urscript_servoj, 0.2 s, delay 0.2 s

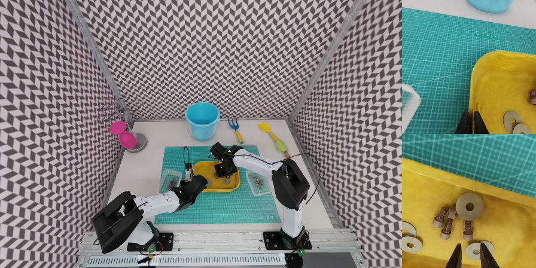R joints 41 114 85 -54 3 24, 303 -45 44, 11 5 -99, 30 -95 -1, 22. L joints -51 81 31 2 -36 -44, 279 117 63, 78 -5 -62, 5 -99 15, 7. Camera -87 66 882, 63 1 -78, -1 -100 -2
servoj([0.7228, 1.9817, 1.4751, -0.9363, 0.0485, 0.4240]) # right
rq_move(196) # right
servoj([-0.8887, 1.4154, 0.5359, 0.0389, -0.6292, -0.7649]) # left
rq_move(236) # left

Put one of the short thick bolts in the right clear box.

servoj([0.7341, 1.9923, 1.4635, -0.9156, 0.0666, 0.4330]) # right
rq_move(192) # right
rq_move(249) # left
